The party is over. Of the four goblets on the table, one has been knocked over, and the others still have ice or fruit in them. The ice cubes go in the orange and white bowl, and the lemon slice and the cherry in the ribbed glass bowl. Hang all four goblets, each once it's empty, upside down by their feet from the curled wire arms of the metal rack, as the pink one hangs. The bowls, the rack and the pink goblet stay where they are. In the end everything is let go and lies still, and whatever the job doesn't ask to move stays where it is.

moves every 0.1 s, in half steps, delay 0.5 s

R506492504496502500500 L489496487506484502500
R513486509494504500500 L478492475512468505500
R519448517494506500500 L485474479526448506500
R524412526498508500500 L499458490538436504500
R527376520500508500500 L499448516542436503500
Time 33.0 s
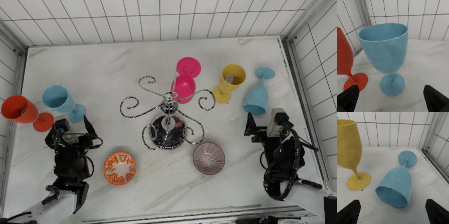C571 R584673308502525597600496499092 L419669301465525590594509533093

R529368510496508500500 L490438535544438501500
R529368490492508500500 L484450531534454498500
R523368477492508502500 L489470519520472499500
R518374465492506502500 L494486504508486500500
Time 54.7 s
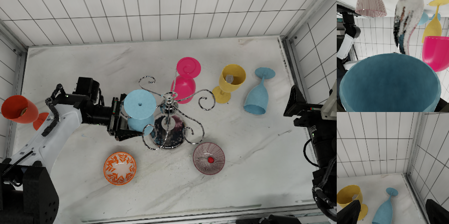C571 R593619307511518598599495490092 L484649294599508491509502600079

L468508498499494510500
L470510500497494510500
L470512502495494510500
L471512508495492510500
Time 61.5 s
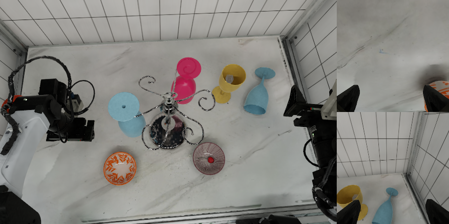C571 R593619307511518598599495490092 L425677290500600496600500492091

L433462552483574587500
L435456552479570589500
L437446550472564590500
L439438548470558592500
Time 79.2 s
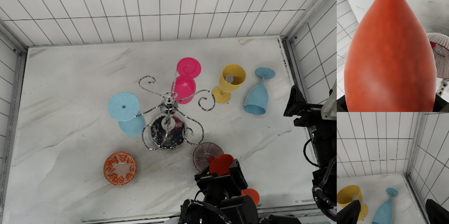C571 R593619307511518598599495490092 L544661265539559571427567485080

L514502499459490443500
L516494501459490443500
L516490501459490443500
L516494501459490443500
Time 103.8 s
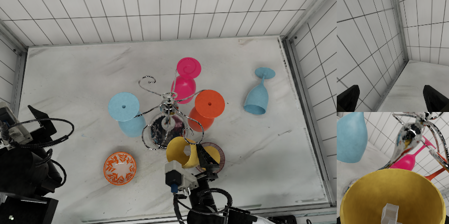C571 R510644273473518595574441533080 L407616287436513576576527559092

R436658492481464415500
R466630494496470410500
R487600491506476408500
R500570496511478415500
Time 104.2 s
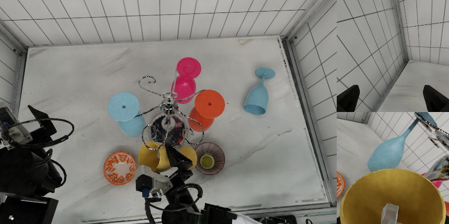C571 R490648270456529585561440552080 L407616287436513576576527559092

R506554500515482419500
R510546501515484421500
R514544501517486423500
R514540501517486423500
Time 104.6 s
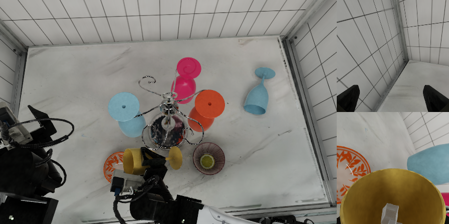C571 R478664270456550575529429564080 L407616287436513576576527559092

R516538499517488423500
R516536499515488423500
R516534497515490423500
R518536497515490421500
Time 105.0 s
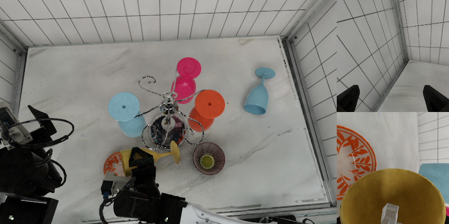C571 R475667270466557575502420561080 L407616287436513576576527559092

R518536497515490421500
R518538495515490419500
R518538495515490419500
R518536495517490419500
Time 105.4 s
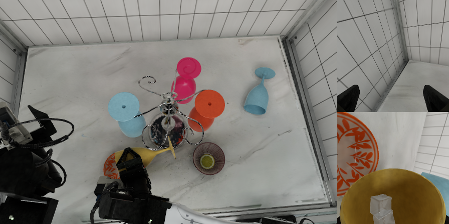C571 R472666271476558577478419554080 L407616287436513576576527559092

R518534495517488419500
R516530493519488419500
R514528493519488421500
R511530491516490433500
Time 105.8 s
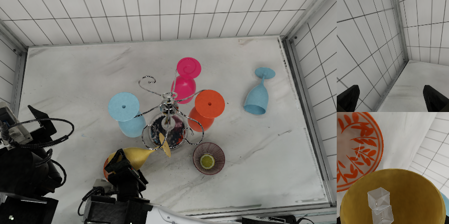C571 R469666270487558580456424548080 L407616287436513576576527559092

R509532489514490443500
R514532493509492454500
R520530495504494464500
R524530499504496468500
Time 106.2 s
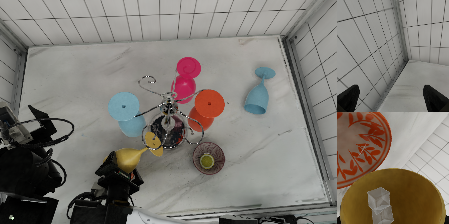C571 R465666269496554584436434540080 L407616287436513576576527559092

R522530499504498472500
R522530499504498472500
R522530499504498472500
R520528499503498476500
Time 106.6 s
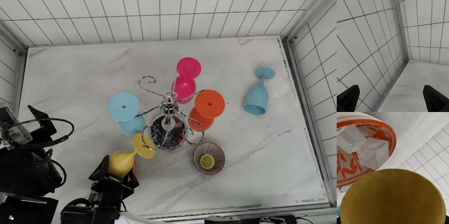C571 R462667268500551586427442535080 L407616287436513576576527559092

R514522499503498482500
R508512498501500490500
R506506498500500494500
R504506500
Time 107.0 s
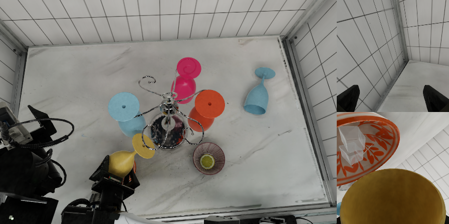C571 R463667268501551586424444534080 L407616287436513576576527559092

hold
hold
hold
R506482492508498498500
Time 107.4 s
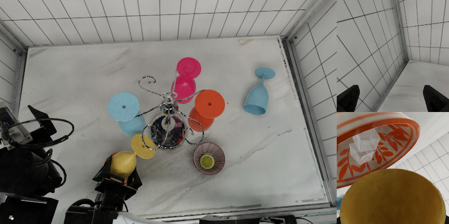C571 R465670268505549587420451533080 L407616287436513576576527559092

R515464487516496493500
R524446467525488483500
R531426452531484480500
R536398438539478478500
R538376432545474479500
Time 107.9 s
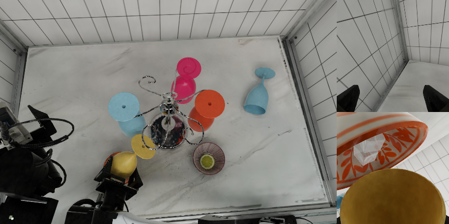C571 R465670267506549587419452533080 L407616287436513576576527559092

R552366437550472475500
R562364444552472471500
R595384494542486465500
R620402539532500462500
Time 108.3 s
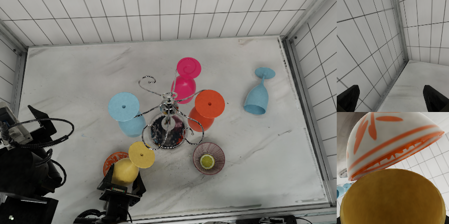C571 R468669261504539592412458522080 L407616287436513576576527559092

R635438578520516465500
R638466599512524469500
R623494594506526470500
R605510581502526472500
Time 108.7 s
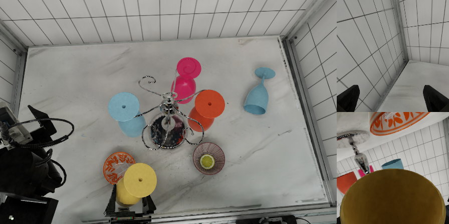C571 R475654249493518598405470499080 L407616287436513576576527559092

R565502552501516482500
R538494528501510490500
R519484511
R514478505
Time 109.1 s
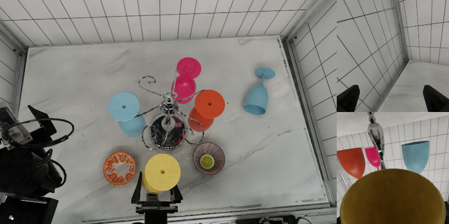C571 R495648260502509600401488503080 L407616287436513576576527559092

R514478505
R514478505
R512480505
R512480505
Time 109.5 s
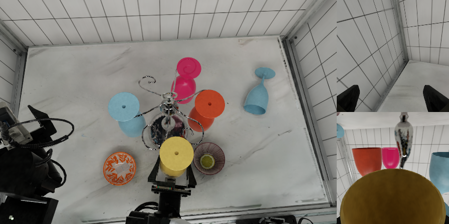C571 R504651269513508599401500513080 L407616287436513576576527559092

R510480503
R508484502
R504490502
hold
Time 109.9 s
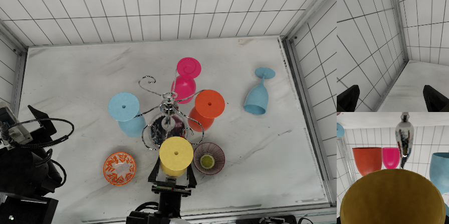C571 R505651269513508599401501513080 L407616287436513576576527559092

hold
hold
hold
R491502513502502508500
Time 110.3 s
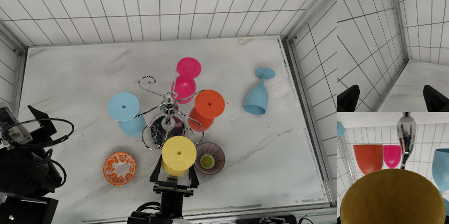C571 R506649269513508599401500513080 L407616287436513576576527559092

R486504527501506516500
R482502539503510520500
R477500543505510520500
R475496541505508518500
R476494537503506514500
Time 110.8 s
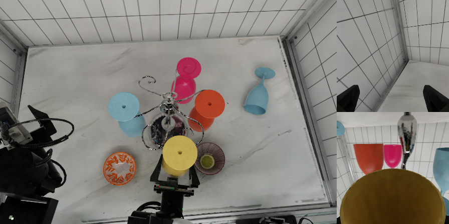C571 R506649269513508599401499513080 L407616287436513576576527559092

R478494535503506510500
R482492535502506506500
R486490533502506504500
R490488531502506500500
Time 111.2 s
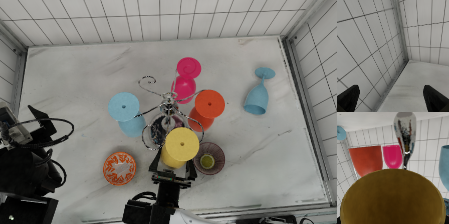C571 R505649275519508598402490519080 L407616287436513576576527559092

R496490530500506500500
R500490530500506498500
R504492528500506500500
R509494525500506502500
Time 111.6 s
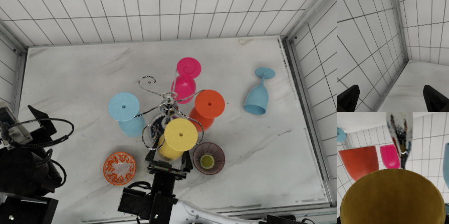C571 R503648281523507597404487524080 L407616287436513576576527559092

R513500519500506504500
R519508513498504506500
R518518507497502514500
R516528501495500524500
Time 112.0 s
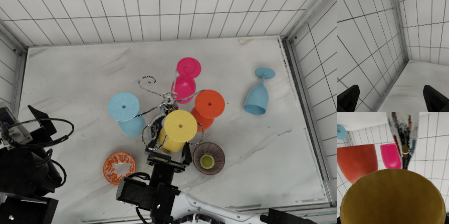C571 R504647286527507596405489528080 L407616287436513576576527559092

R516528495497500522500
R518528493497500518500
R525520491497502510500
R529514492500502502500
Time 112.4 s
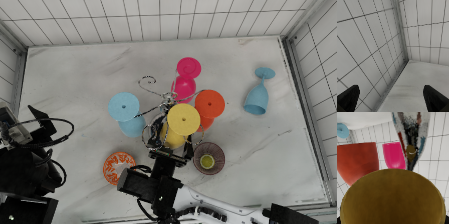C571 R507646289531507595406489532080 L407616287436513576576527559092

R523510485498500498500
R517508477498498496500
R518508475498496494500
R520508475498496492500
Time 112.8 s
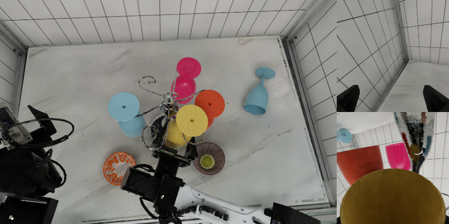C571 R509648289532508594407482533080 L407616287436513576576527559092

R518508471496496492500
R518508469495494490500
R514510467493494490500
R510512465491494491500
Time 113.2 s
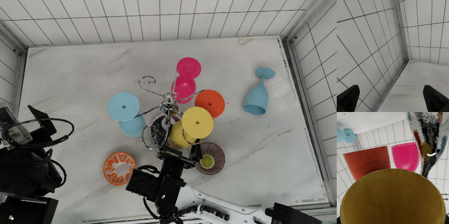C571 R513648288533508594407483534080 L407616287436513576576527559092

R506514464489492491500
R500518466487492491500
R494528470485492487500
R494536474485494485500
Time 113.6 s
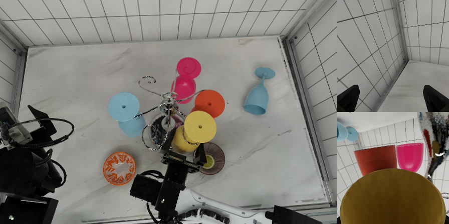C571 R515649284532508594406487533080 L407616287436513576576527559092

R495538478485496485500
R499540488491498487500
R500542496495500488500
R502544504501500490500
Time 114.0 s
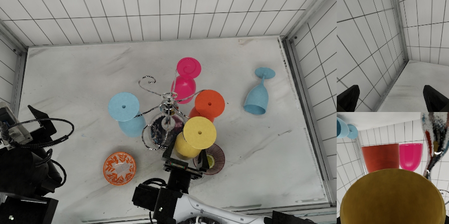C571 R516648280528509595405492529080 L407616287436513576576527559092

R504540504501500490500
R506536502502500492500
R506532502502500494500
R504530500500500492500
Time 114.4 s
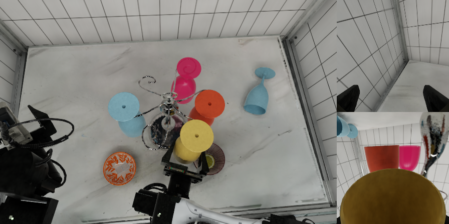C571 R515649278527509596404496527080 L407616287436513576576527559092

R502530498498500492500
R502528498498500492500
R502528498499500490500
R502524498499500490500
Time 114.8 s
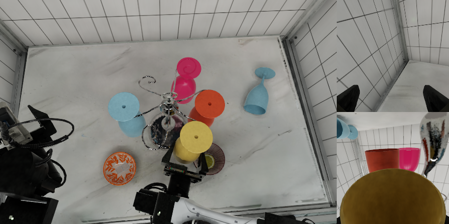C571 R515651278527508596404496527080 L407616287436513576576527559092

R500522498497500490500
R500518498496500492500
R500510498
R500504498
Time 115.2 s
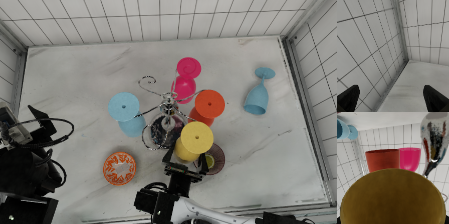C571 R516652278527508596404495527080 L407616287436513576576527559092

hold
hold
hold
hold
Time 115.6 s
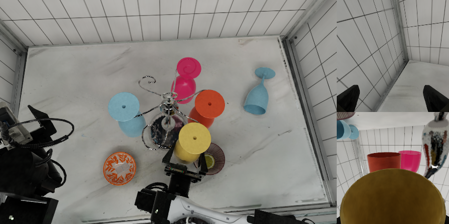C571 R516654278527507596404499527080 L407616287436513576576527559092

hold
hold
hold
hold
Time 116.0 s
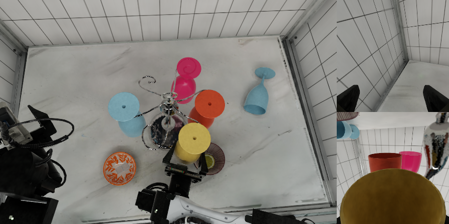C571 R516655278527507596404500527080 L407616287436513576576527559092

hold
R500502500500500502514
R500502500500500502513
R500502500500500502509
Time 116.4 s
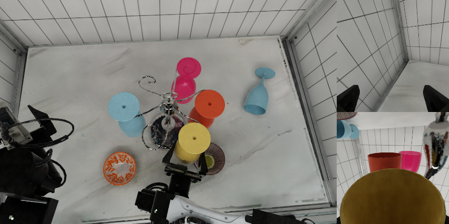C571 R516655278527507596404500527080 L407616287436513576576527559092

hold
hold
hold
R501500484496496500500
R502496468492492502500
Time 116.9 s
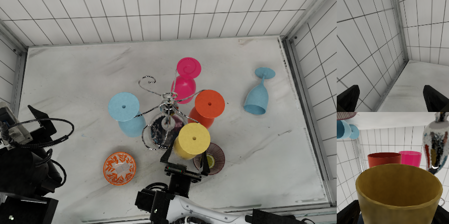C571 R516655278527507596404500527091 L407616287436513576576527559092

R499498452490488503500
R499498444490484503500
R502500440490484503500
R508506438488484503500
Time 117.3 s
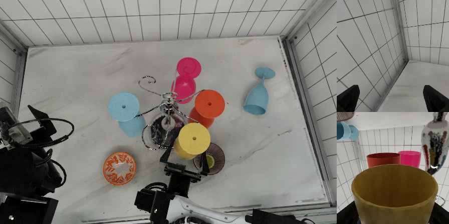C571 R516655278527507596404498527091 L407616287436513576576527559092

R522504427481486511500
R539500416475488518500
R582482439467512540500
R616470465461534556500
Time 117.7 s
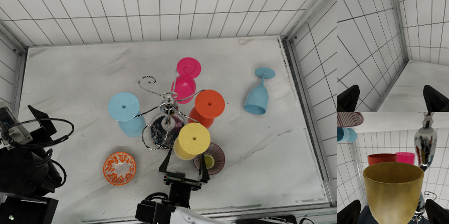C571 R514655272520510597402499521091 L407616287436513576576527559092

R639464494462554564500
R644466507464564566500
R631472516468570566500
R619476519472574566500
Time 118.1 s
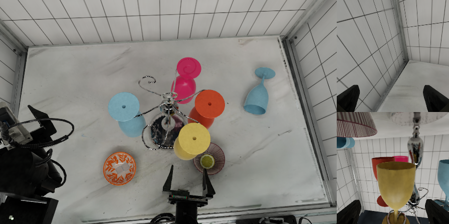C571 R516656260510519598401495511091 L407616287436513576576527559092

R607480519476576567500
R597482516480578567500
R591486514484578565500
R585490513486580563500
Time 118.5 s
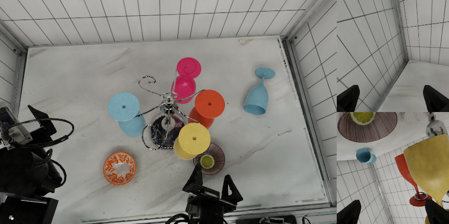C571 R534648260522541589413466537091 L407616287436513576576527559092

R571496518492580564500
R559502526496582566500
R544514535498584564500
R533522546502586562500
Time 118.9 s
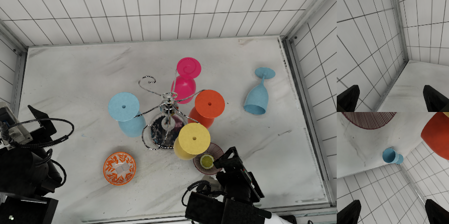C571 R552644266538559571450449570091 L407616287436513576576527559092

R520530559504586560500
R512536567506588560500
R505538576512588563500
R501538584516590563500
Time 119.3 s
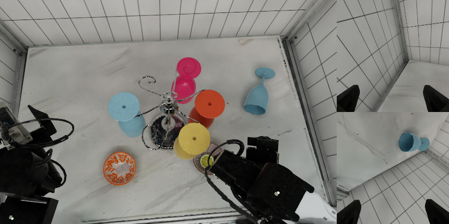C571 R568643270548574548500445584091 L407616287436513576576527559092

R494542594518590563500
R492544602518592563500
R489548610518592563500
R491548614518592563500
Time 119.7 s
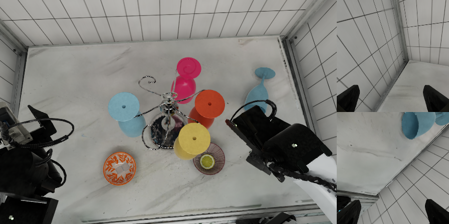C571 R576648279546585525551452571091 L407616287436513576576527559092

R495548616518592563500
R497548618518590561500
R499544608515582555500
R500538598513572549500
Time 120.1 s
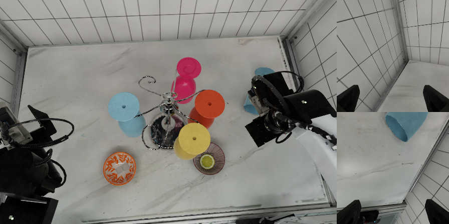C571 R580655292531594510587467536091 L407616287436513576576527559092

R498530566508550535500
R500526540505534520500
R493512522503520512500
R491504519506512508500
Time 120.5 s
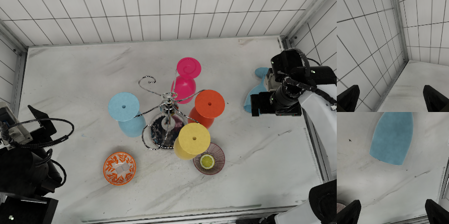C571 R584665308511599505599490490091 L407616287436513576576527559092

R489500517506508508500
R491498517506506506500
R491498517506506506500
R491498517506504506500
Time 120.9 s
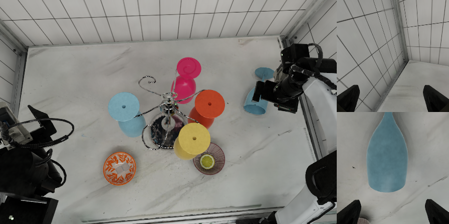C571 R587671316499600504594502466091 L407616287436513576576527559092

R493500516506504504500
R495500512504502504500
R498500508
R498500504
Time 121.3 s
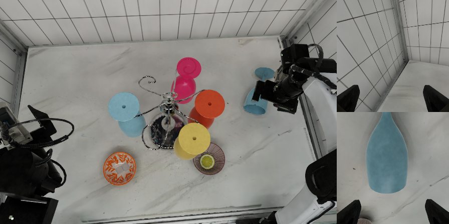C571 R587671316498600504593503463091 L407616287436513576576527559092

hold
hold
hold
R500518500
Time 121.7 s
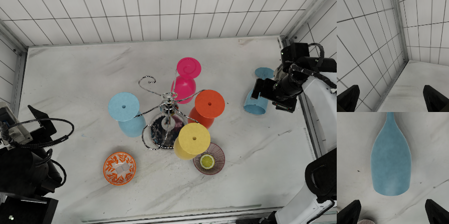C571 R586671318496600506592506462091 L407616287436513576576527559092

R498538500
R490560501
R484576499496496500500
R484574501
R484570503
